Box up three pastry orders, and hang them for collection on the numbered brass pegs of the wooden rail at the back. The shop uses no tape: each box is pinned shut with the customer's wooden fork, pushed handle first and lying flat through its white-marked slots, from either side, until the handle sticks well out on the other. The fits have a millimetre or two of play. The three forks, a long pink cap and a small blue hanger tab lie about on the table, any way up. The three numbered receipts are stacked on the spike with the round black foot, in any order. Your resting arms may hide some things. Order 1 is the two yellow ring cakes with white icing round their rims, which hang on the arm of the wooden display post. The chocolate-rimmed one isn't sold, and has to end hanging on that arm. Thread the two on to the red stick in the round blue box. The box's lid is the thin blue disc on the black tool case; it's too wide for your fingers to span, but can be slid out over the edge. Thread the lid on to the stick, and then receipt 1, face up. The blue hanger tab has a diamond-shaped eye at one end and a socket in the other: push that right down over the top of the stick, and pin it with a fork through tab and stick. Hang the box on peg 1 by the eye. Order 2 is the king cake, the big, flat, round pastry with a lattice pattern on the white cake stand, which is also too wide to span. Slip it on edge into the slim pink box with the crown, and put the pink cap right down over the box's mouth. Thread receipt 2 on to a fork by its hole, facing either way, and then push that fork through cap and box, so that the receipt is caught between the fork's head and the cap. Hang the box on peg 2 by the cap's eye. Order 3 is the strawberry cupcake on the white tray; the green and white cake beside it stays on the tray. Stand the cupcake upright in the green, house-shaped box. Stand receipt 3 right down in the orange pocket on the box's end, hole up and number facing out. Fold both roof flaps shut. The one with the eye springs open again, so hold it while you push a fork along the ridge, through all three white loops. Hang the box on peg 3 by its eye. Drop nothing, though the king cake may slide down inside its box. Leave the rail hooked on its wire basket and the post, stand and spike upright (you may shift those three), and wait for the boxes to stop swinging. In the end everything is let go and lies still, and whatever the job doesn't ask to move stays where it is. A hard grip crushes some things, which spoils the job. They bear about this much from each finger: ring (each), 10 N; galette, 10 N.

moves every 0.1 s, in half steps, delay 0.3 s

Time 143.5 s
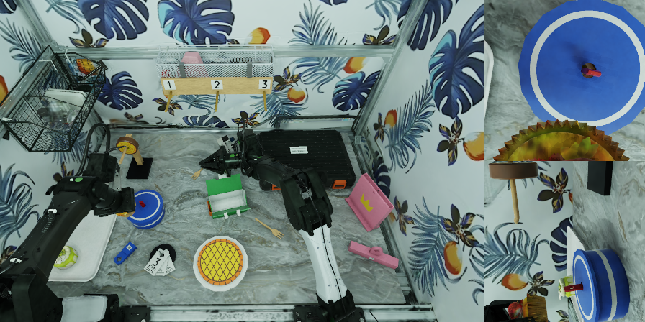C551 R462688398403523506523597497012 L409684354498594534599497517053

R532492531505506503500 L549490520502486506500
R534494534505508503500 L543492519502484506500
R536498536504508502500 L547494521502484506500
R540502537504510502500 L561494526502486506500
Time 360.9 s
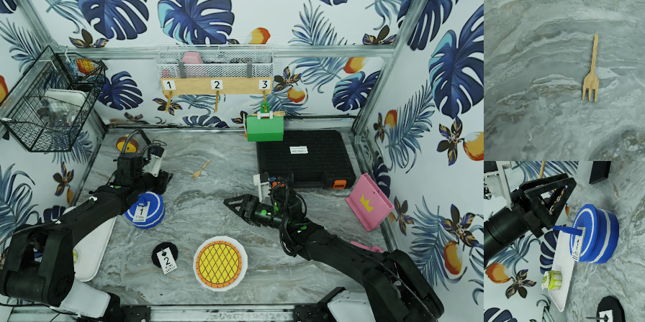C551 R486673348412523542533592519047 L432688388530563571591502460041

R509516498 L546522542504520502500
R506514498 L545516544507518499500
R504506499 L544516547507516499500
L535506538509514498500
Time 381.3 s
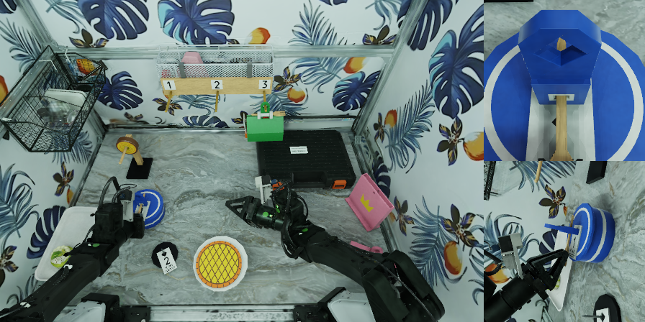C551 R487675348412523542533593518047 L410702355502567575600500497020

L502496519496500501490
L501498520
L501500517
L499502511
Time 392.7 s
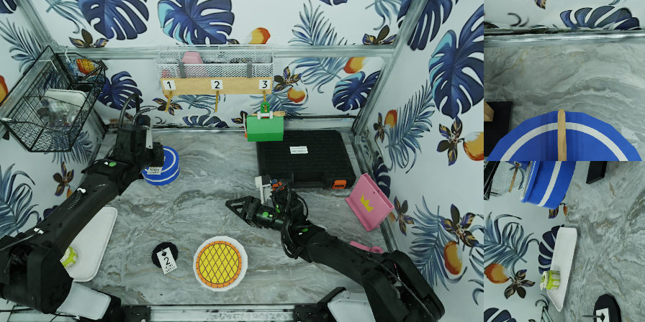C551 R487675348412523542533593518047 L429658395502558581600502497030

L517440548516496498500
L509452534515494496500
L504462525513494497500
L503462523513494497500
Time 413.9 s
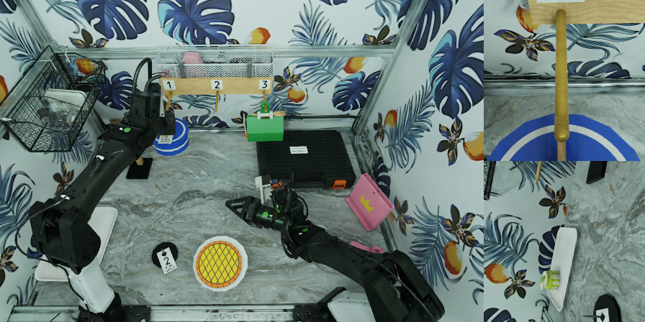C551 R487675348412523542533593518047 L435647413500553585600501499030

L502492509
L501496507
L501496507
L501494507
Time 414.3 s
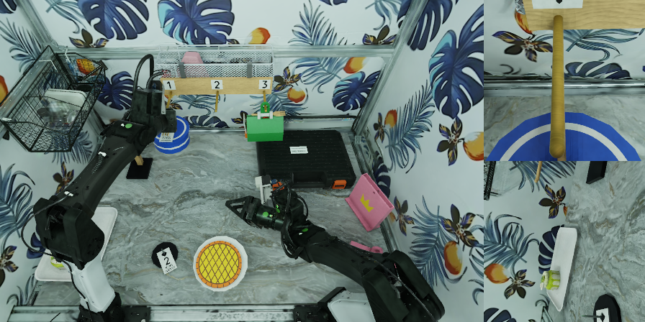C551 R487675348412523542533593518047 L436646415500553585600501499030

L501494507
L501494507
L501496504
hold
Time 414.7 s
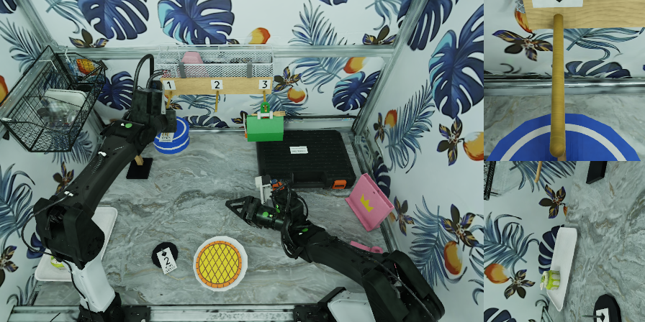C551 R487675348412523542533593518047 L436646415500553585600501499030

hold
hold
hold
hold
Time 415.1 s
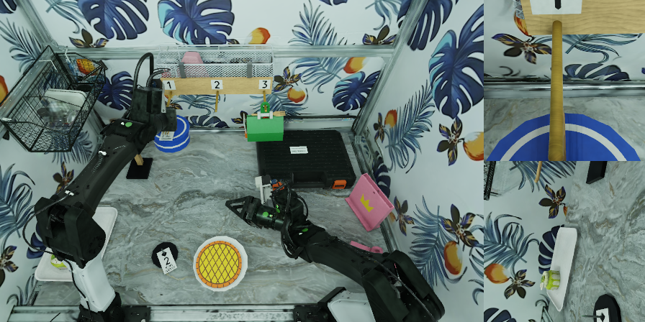C551 R487675348412523542533593518047 L436645415500553585600501499030

hold
L498500501
hold
L496500501
L494498502
L496498501
hold
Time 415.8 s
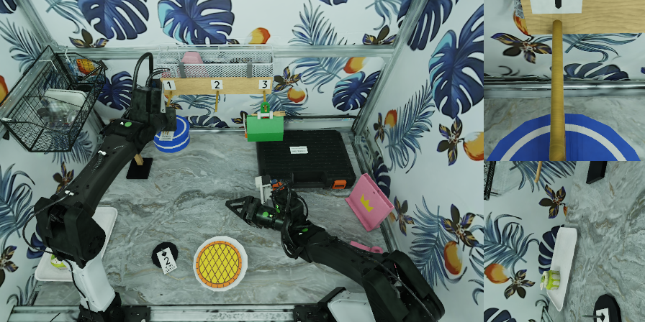C551 R487675348412523542533593518047 L436645415501553585600500499030

hold
hold
hold
hold
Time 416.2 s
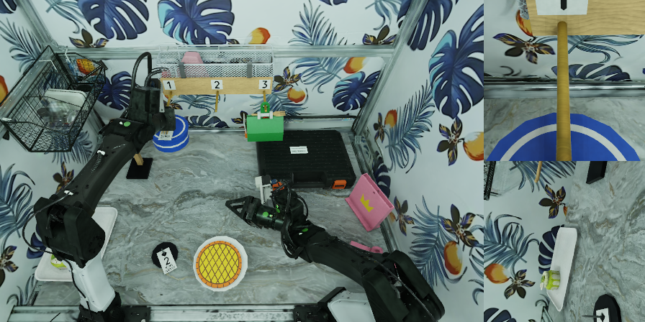C551 R487675348412523542533593518047 L435645416501553585600500499030

hold
L500500503
L502502506
L501502512
L501504517
L500504513
L498504514
L498502517
L498502520
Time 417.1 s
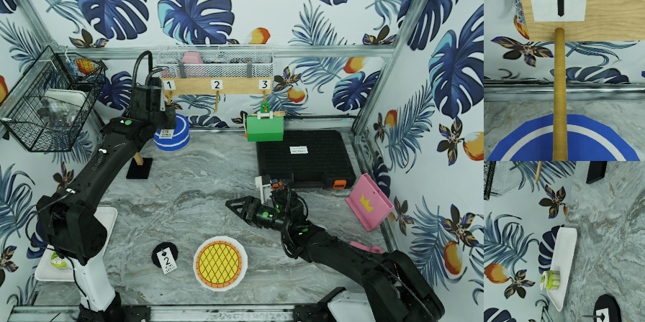C551 R487675348412523542533593518047 L436645417501553585600500499030

L497502522
L497500525507500499500
L497500525507500499500
L497500525507500499500
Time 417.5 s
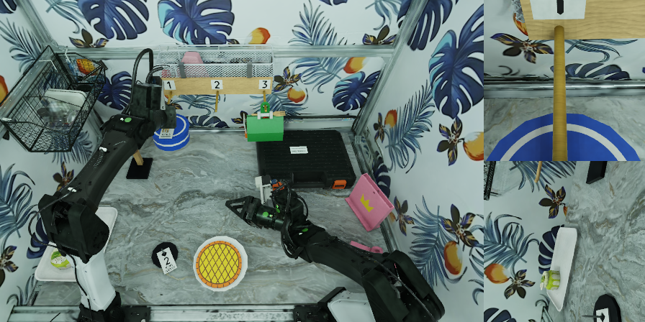C551 R487675348412523542533593518047 L436645417501555583600501499030

L497500525507500499500
L499500524509500498500
L497502525509498498500
L497502525510498500500
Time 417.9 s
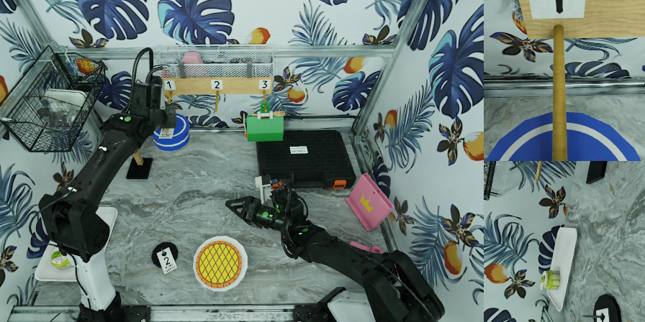C551 R487675348412523542533593518047 L436645417501556583600501498030

L497502525509498498500
L499500524509498498500
L499500524509498498500
L499500524509498498500
L497500525509498498500
L499500524509498498500
L499500524509498498500
L498498520510498500500
L498496514512498499500
L498498504512498499500
L498498497510498500500
L498496494509498498500
L499484483507498499500
L497478474506498501500
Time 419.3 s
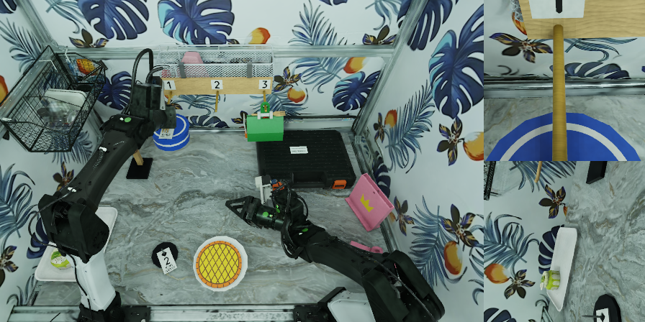C551 R487675348412523542533593518047 L435647418501555584600500498030

L497480464
L497476461
L499474457
L498476456
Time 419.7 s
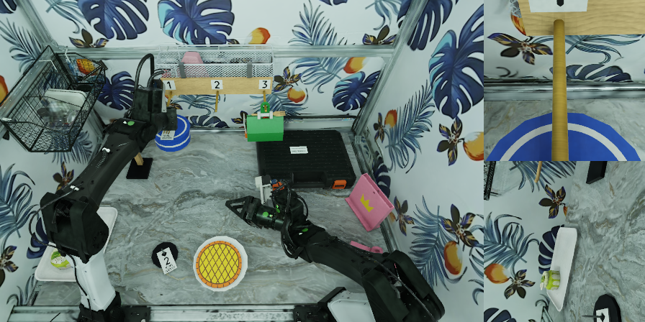C551 R487675348412523542533593518047 L435648419501553585600500499030

L498476458
L497476461
L498476466
L498476466
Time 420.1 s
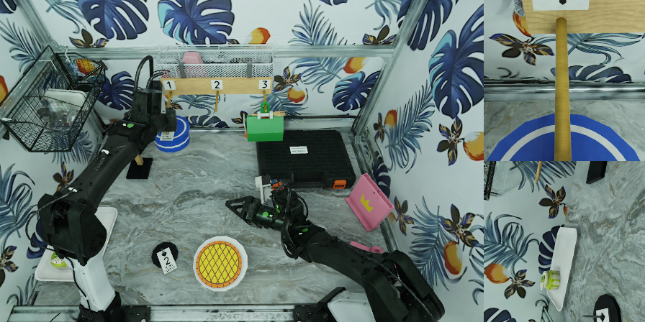C551 R487675348412523542533593518047 L435648418501553585600500499030

L498476466
L498476466
L496474470
L501476479
L503488488
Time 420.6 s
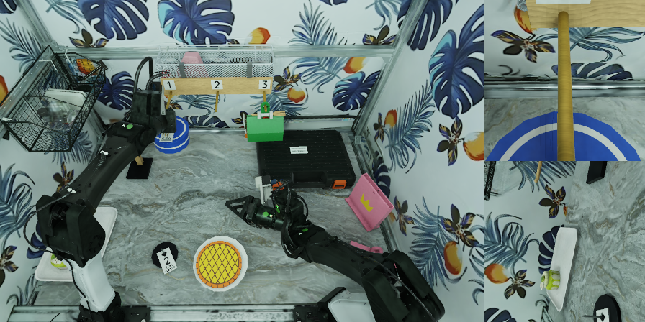C551 R487675348412523542533593518047 L434648416500553585600501499030

L502504496
L501514502
L500514503
L500510503
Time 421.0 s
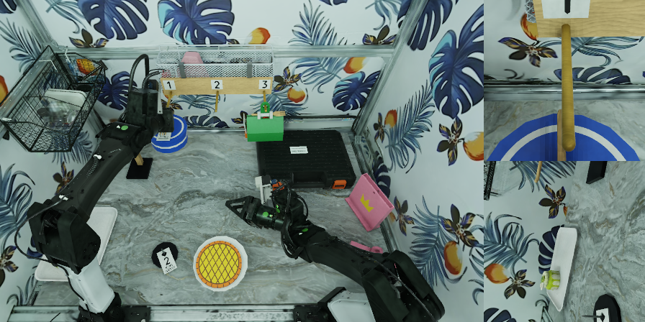C551 R487675348412523542533593518047 L434643413500551586600501500030

L501508504
L501508504
L501508504
L501508504
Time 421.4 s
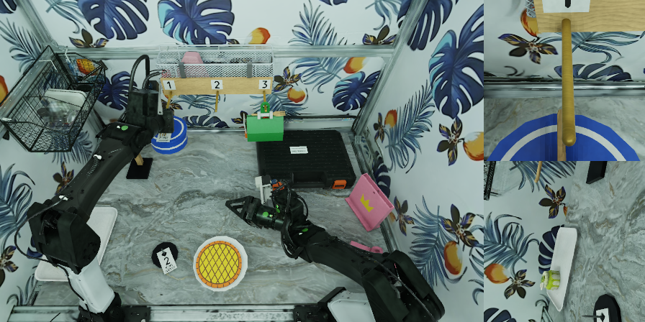C551 R487675348412523542533593518047 L434644413500552586600501500030

L501508504
L501508504
L503510508
L504510512502500499500
L506516513
L507518515500502500500
L507520515
L507512515
L506506513
L505502516
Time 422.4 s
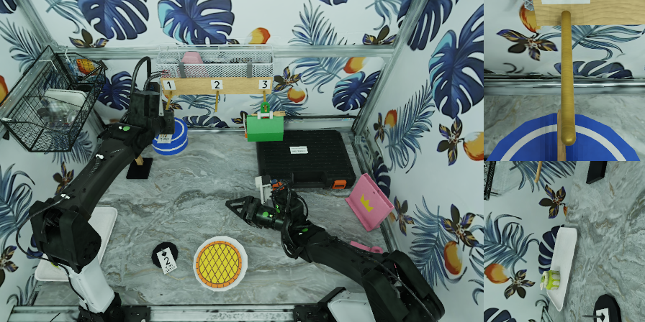C551 R487675348412523542533593518047 L435647413500553585600501500030

L506498513
L506498513
L504496512
L503494510
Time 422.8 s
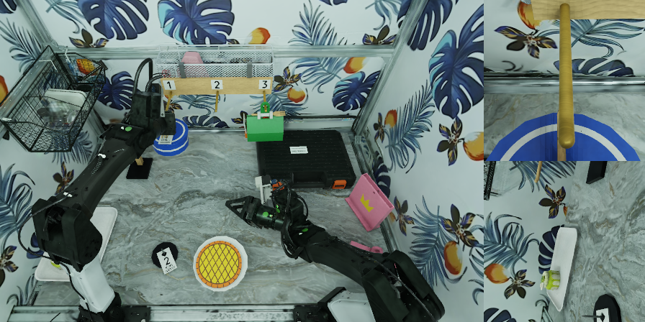C551 R487675348412523542533593518047 L435648414499553585600501500030

L505494509
L505494509
L505494509
L505496506
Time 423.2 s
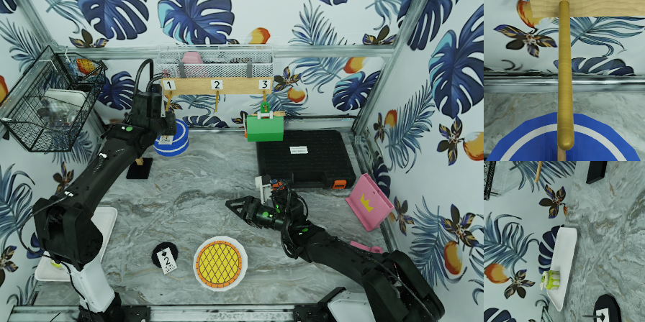C551 R487675348412523542533593518047 L435649414499553585600501500030

L505496503
L503494500
L500492500
L500492500
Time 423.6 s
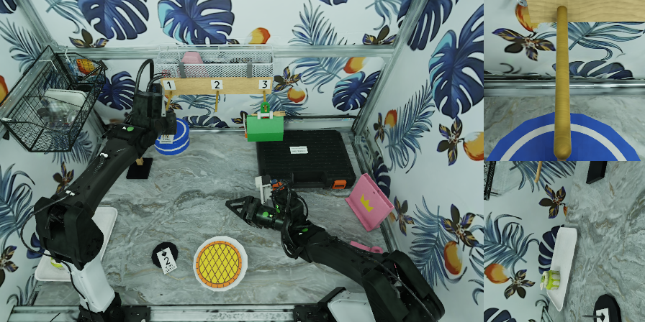C551 R487675348412523542533593518047 L435649415500553585600501500030

L500492500
L500494500
L500492500
L500492500
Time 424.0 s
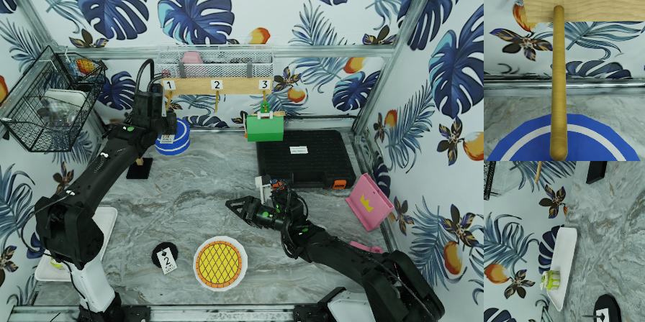C551 R487675348412523542533593518047 L436649416501553585600501499030

L500494500
L500494500
hold
hold
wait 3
